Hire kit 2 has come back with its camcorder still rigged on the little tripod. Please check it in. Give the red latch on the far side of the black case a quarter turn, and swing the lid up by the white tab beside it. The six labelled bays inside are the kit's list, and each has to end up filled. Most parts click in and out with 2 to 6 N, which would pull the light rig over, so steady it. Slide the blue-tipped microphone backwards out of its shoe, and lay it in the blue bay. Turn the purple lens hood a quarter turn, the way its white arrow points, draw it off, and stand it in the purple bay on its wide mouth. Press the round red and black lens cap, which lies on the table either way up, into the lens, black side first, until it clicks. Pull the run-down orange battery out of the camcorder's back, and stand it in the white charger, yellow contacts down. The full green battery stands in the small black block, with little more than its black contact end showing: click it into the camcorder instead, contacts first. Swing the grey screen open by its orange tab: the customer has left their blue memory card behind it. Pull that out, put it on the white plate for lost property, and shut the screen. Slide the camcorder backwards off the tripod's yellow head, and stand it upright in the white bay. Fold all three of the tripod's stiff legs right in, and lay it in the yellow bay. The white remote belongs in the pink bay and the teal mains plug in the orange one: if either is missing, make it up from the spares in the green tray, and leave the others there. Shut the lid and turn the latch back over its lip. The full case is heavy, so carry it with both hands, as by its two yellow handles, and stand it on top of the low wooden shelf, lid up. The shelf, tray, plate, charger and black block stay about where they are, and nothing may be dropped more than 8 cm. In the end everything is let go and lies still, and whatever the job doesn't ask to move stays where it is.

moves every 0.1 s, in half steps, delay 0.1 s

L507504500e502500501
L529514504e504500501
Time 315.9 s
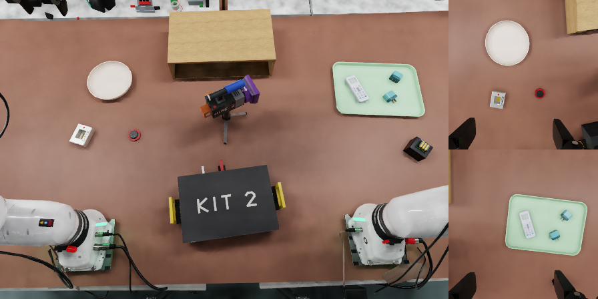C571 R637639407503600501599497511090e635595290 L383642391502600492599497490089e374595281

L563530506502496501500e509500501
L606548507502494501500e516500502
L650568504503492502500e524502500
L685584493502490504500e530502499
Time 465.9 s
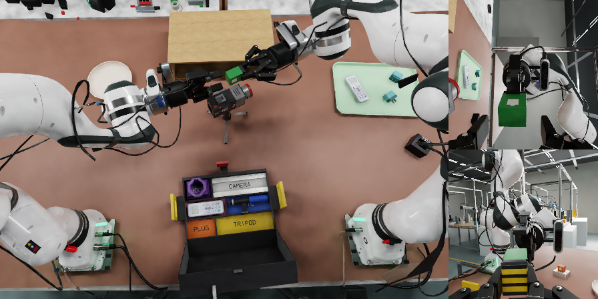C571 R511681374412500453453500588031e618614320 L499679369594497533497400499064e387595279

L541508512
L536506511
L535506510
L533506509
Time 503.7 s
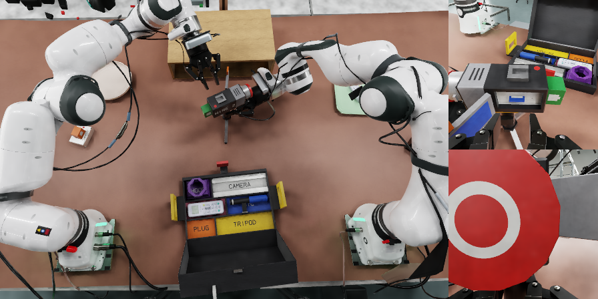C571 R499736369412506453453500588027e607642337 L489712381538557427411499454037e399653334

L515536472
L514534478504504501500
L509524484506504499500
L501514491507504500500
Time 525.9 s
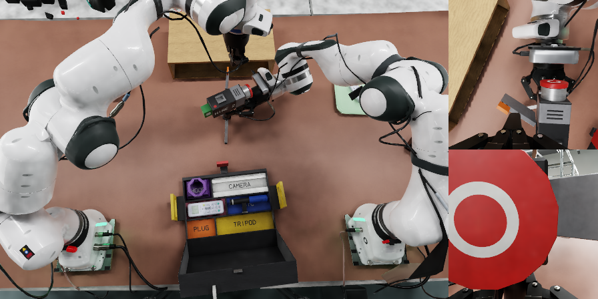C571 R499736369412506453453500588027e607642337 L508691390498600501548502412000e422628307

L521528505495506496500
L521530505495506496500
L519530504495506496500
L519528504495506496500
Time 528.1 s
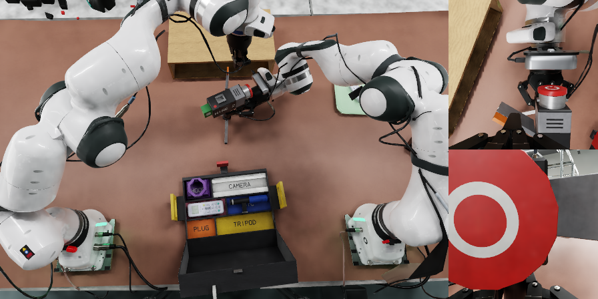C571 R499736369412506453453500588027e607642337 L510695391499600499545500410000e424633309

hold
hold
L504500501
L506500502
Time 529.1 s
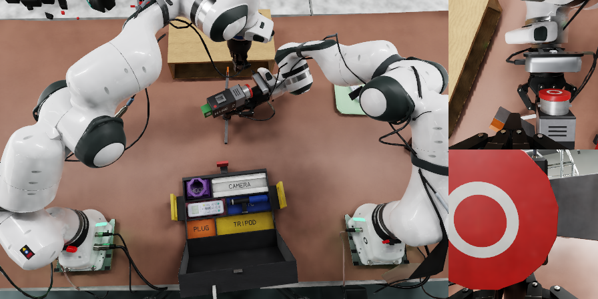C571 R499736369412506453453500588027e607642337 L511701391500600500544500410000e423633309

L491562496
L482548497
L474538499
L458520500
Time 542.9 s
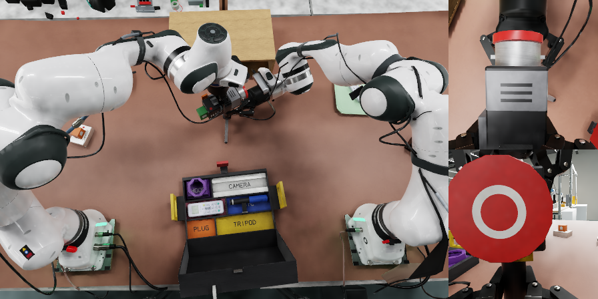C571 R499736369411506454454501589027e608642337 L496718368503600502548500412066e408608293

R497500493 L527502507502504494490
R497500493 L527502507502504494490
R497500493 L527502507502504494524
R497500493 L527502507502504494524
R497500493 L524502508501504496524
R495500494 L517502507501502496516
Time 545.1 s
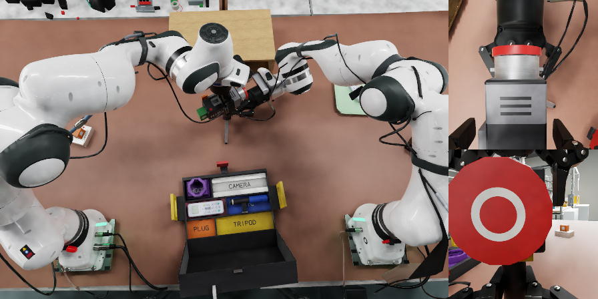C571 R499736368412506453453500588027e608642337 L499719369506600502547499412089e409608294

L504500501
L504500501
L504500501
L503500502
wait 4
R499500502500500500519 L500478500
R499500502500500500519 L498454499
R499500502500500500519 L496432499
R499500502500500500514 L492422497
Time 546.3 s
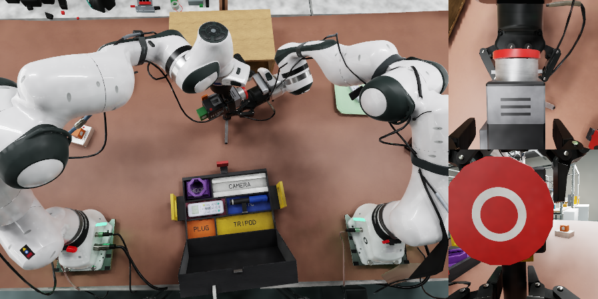C571 R499736368412507453453499588046e607642337 L499715369507600503547499412089e408607293

R502498504 L491426496
R505498506 L492440497
R505496506 L494454498
R505496506 L496466499
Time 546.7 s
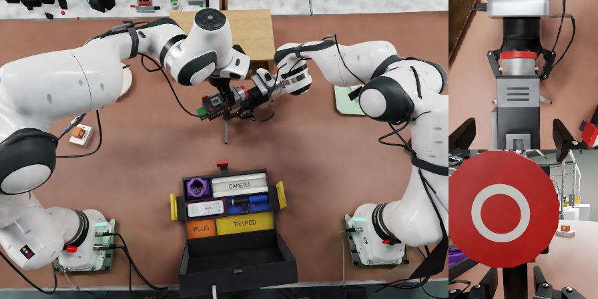C571 R498736368412507453452499588046e607642336 L498706368508600504547500412089e405605290

R505496506 L496474499
R504496505 L496476499
R502496504 L496476499
L496476499
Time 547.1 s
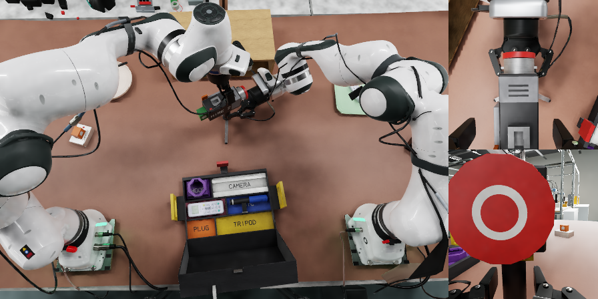C571 R499736369412507453453499588046e607642337 L498702368508600504547500412089e404604290

L497474500
L497480500
L497486500
L497492500
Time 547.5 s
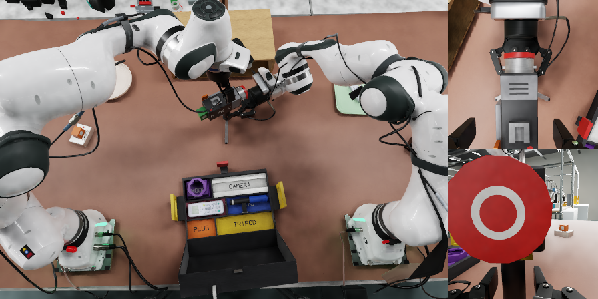C571 R499736369412507453453500588046e608642337 L498699368508600504547500412089e404604289

L497496500
L499496502
hold
hold
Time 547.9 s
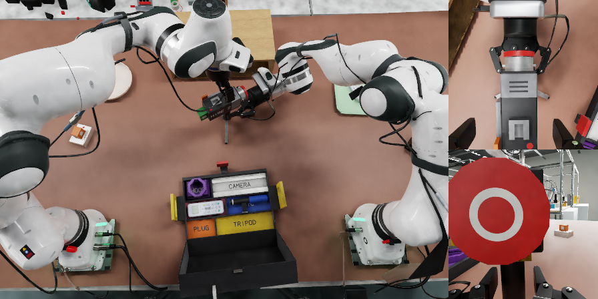C571 R499736369412507453453500588046e608642337 L498698368507600503547499412089e404604289

L500502503
L500504503
L500504503
L500504503
L500504503
L502504504
L502504504
L502504504
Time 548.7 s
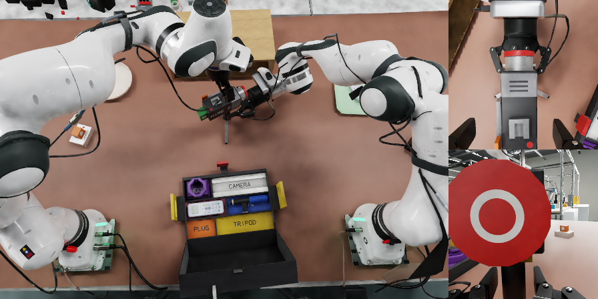C571 R499736369412506453453500588046e608642337 L497698368506600502547499412089e404604289

L502502504
hold
hold
hold
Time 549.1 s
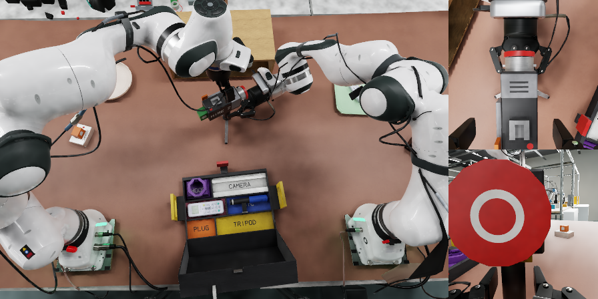C571 R499736369412506453453500588046e608642337 L498699368506600502547499412089e404604289

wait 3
R494502495
R489502492
R484502488
R481504489
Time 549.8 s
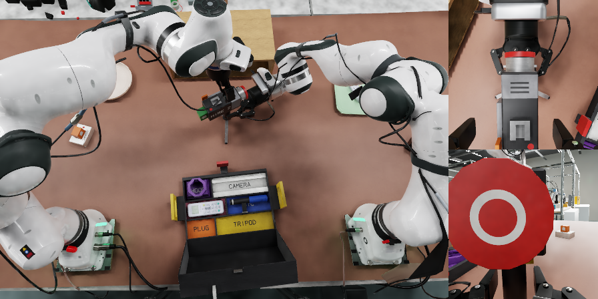C571 R498735368412506452452500588046e607642336 L498699368506600502547499412089e404604290

R481506492501500498500
R480506493
R484508498
R488508503
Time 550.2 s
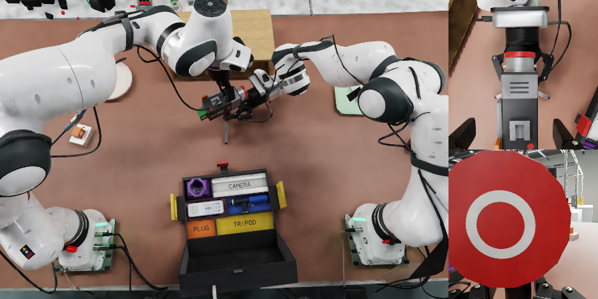C571 R496735365413506451451500587046e606642336 L498699368506600502547499412089e404604290

R493508507
R493508510
R494508508
R494506508
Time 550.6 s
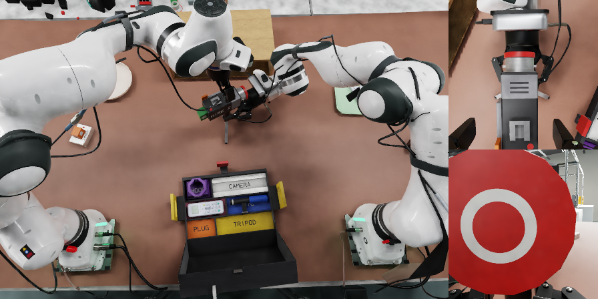C571 R495735365413507451451499587046e606642336 L498699368506600502547499412089e404604290

R495504506
R496502505498502499460
R498500503497502500460
R498500503499502502460
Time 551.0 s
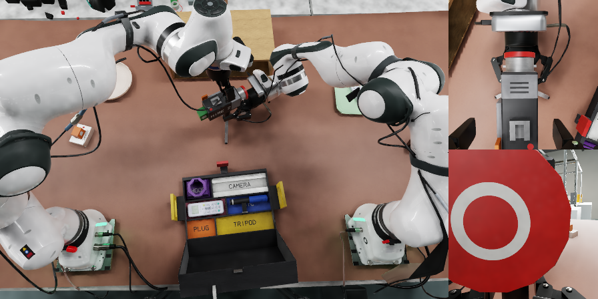C571 R495736366413508452452500587037e606642336 L498699368506600502547499412089e404604290

R499500502499502502471
R500500500499500502474
R500500500499500502474
R500500500499500502474
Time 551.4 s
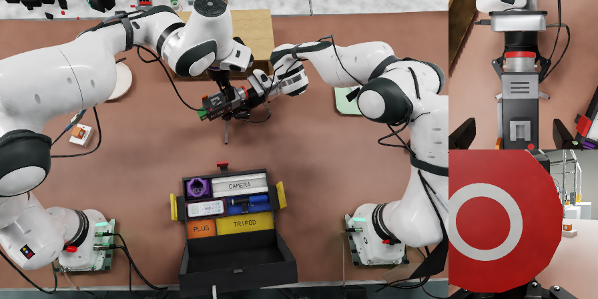C571 R495736366413508452452500588027e606642336 L498699368506600502547499412089e404604290

hold
hold
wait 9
L487516493
L475534487501498498500
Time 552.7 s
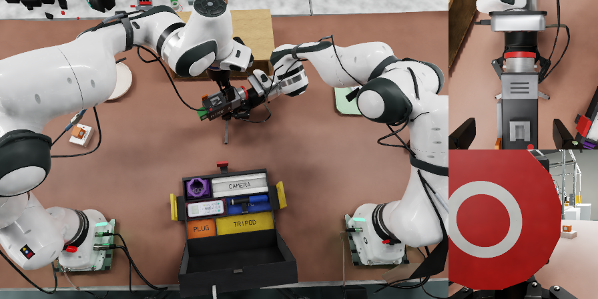C571 R495736366413507452452500588027e606643336 L498699368506600502547499412089e404604290

L475532487
L478520486
L484520488
L490524490
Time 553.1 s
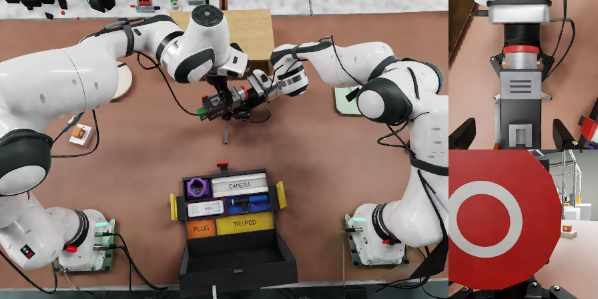C571 R495736366413507452452500588027e606643336 L496705368507600503547499412089e404604290

L493536493
L495548494
L498552496
L503554500
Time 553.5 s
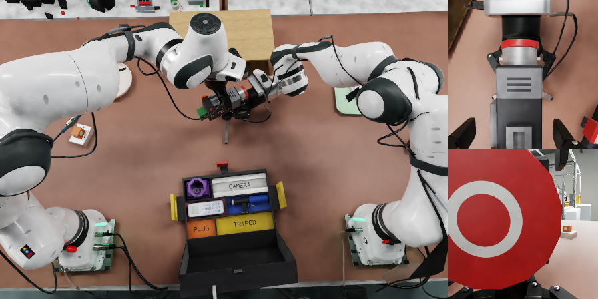C571 R495736366413507452452500588027e606643336 L495710367507600503547499412089e404604290

L505552504
L506546505
L506532505
L504518505
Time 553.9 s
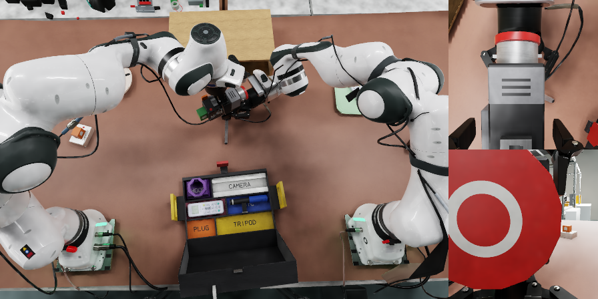C571 R495736366413507452452500588027e606643336 L495717367507600503547499412089e405605291

L504508505
L502502504
L502502504
L502502504
L502502504502498501460
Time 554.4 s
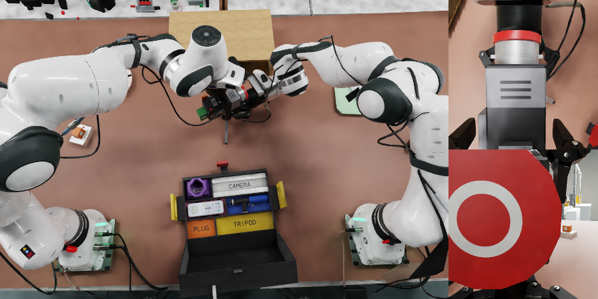C571 R495736366413507452452500588027e606643336 L496718367507600503547499412089e406606292

L502502504502498501460
L502502504502498501460
L502502504502498501460
L503502502500498500460
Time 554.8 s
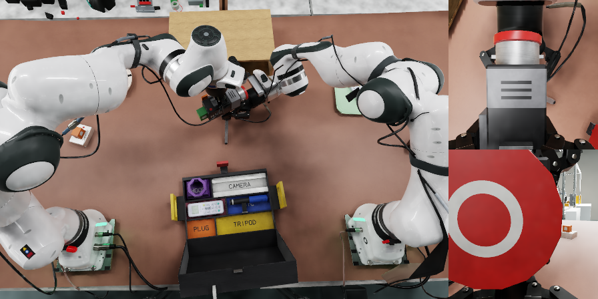C571 R495736366413507452452500588027e606643336 L496718367508600503547499412066e406606292

L503502502500498500460
L503502502500498500460
hold
hold
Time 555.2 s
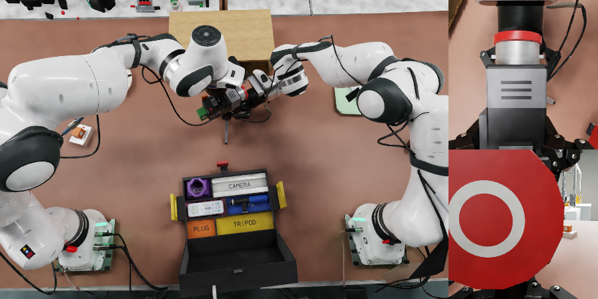C571 R495736366413507452452500588027e606643336 L496718367508600503548499412066e406606292

hold
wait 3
L497502500498502506490
L492502497496502509490
L483502493493502513490
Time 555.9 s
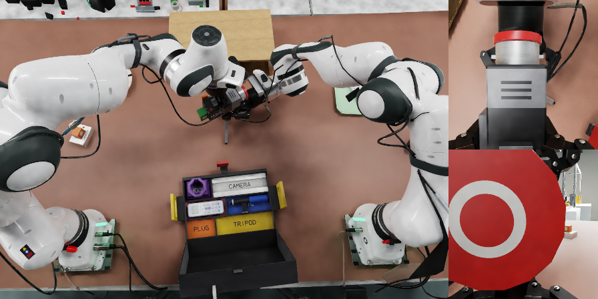C571 R495736366413507452452500588027e606643336 L496718367507600502548499412066e406606292

L475502487492502514490
L462502480494500515490
L451502475494500515490
L442502468494500515490
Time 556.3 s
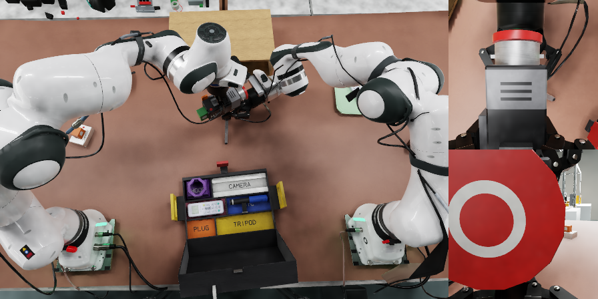C571 R495736366413507452452500588027e606643336 L495718367503600501548499412066e407607293

L432502464492500514490
L429502461492502514490
L425502461492502514490
L422502458493502513490
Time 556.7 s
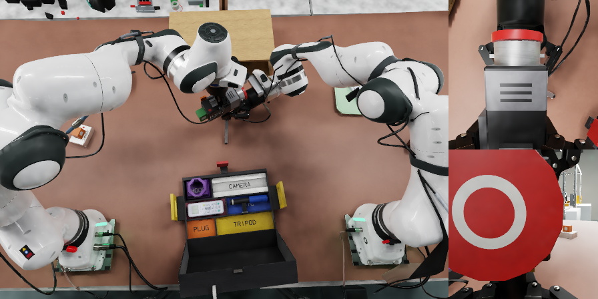C571 R495736366413507452452500588027e606643336 L494718366502600500548499412066e407607293

L420502457493502513490
R503502502 L417502455495502511490
R505502504 L413502452495502511490
R506504505 L413502452495502511490
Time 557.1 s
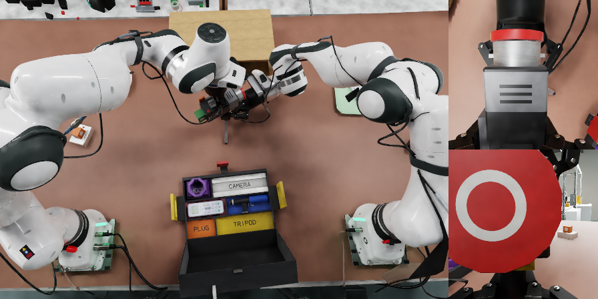C571 R494736365413507452452500587027e605643336 L493718365501600499549499413066e407606292

R509504504 L417502455495502511490
R511506505 L420502457495502511490
R513506507 L423502460495502511490
R514506508 L426502462495502511490
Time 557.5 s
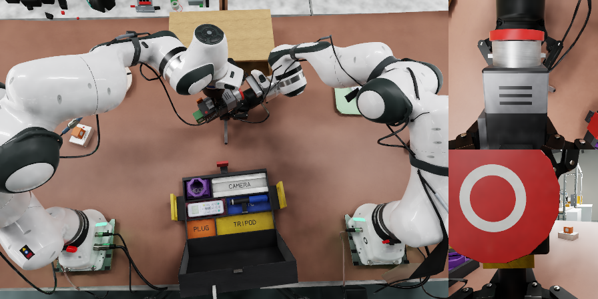C571 R493735365413507451451500587027e605643336 L491718364501600499549499413066e406606291

R514506508 L429502461495502511490
R514506508 L429502461495502511490
R514506508 L429502461495502511490
R514506508 L429502461495502511490
R514506508 L429502461495502511490
R514506508 L429502461495502511490
R514506508 L429502461495502511490
R516506509 L429502461495502511490
R516506509 L429502461495502511490
R516506509 L429502461495502511490
R516506509 L429502461495502511490
R516506509 L500500500500500500490
R516506509
R516506509
R513506507 L497500498
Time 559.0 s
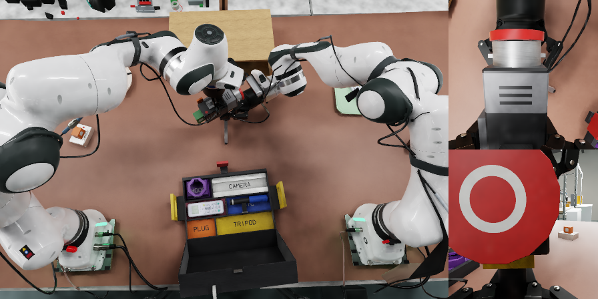C571 R493735365413507451451500587027e605643336 L492718365501600500549499413066e406606291

R509504504 L492500494
R508504503 L486500492
R508504503 L486500492
R508504503 L486500492
R508504503 L492500494500502500490
R508504503 L497502498502502497490
R508504503 L500502500
R508504503 L505502504505502494490
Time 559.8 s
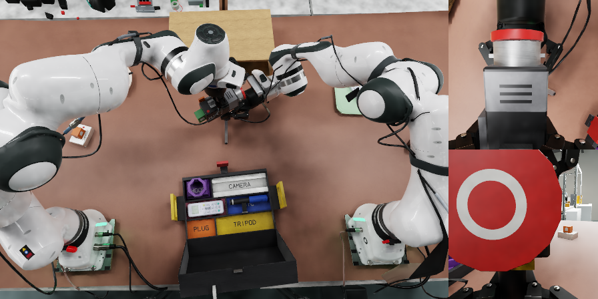C571 R494736366413507452451500587027e606643336 L493718365502600500549499413066e407606292

R505504504 L508504503506504492490
R503502502 L508504503504504491490
L502504501502504494490
L497504498
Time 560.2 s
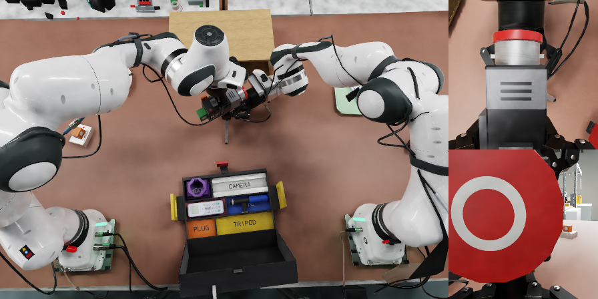C571 R495736366413507452452500587027e606643336 L495718367505600503549500413066e407606292

L497504498
L497504498
L497504498500502497524
L497504498500502497524
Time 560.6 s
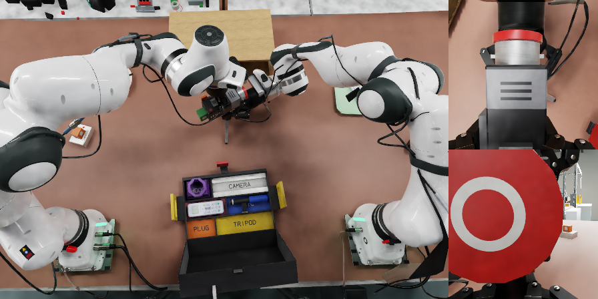C571 R495736366413507452452500587027e606643336 L495718367505600503548500413066e407606292

L497504498500502497524
L498500499501502496517
L507488500
L510482500
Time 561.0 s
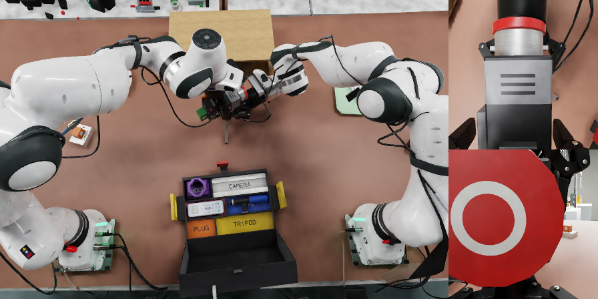C571 R495736366413507452452500587027e606643336 L493721367505600503548500412089e406606292

L510480497
L507484497
L504490498
hold
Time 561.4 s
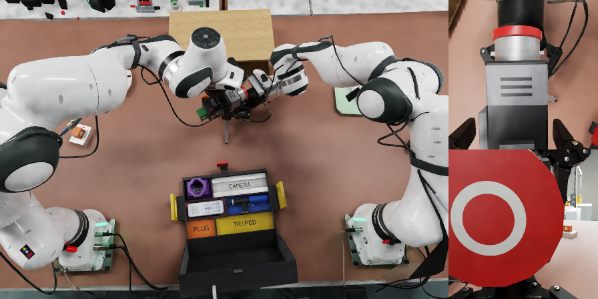C571 R495736366413507452452500587027e606643336 L495718367507600504547500412089e406606291

L500502497
L498504496
L497504498
L498504499
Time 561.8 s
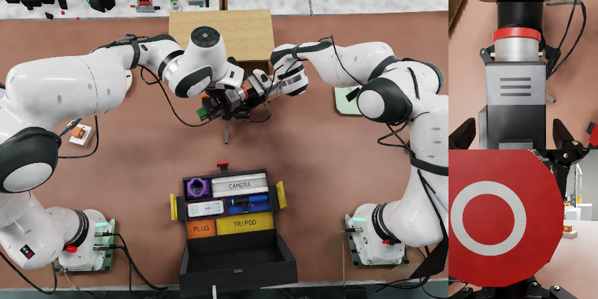C571 R495736366413507452452500587027e606643336 L495718366507600503548499412089e405605291

hold
hold
hold
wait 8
R498500499500502500519 L499480502
